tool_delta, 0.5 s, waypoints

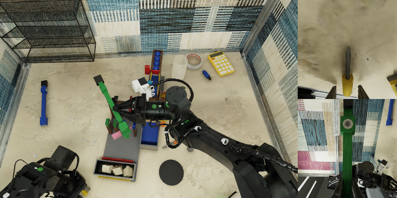R -101 560 277, -100 0 3, 0 100 -1, 14. L -244 806 64, 33 93 -13, 63 -12 76, 34. Camera 827, -1 87 49, 100 1 0

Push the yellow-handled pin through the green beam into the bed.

R500500500500500500486 L499503502499500501499
